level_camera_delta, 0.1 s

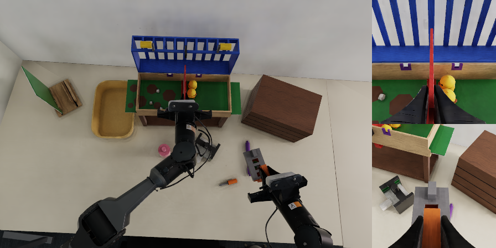R 258 727 66, -21 64 74, 96 0 28, 16. L 21 735 300, 0 41 91, 100 1 -1, 4. Camera 1002, 3 96 28, 100 -3 0

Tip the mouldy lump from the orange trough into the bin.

R500500500500500500484 L499517501498500500496
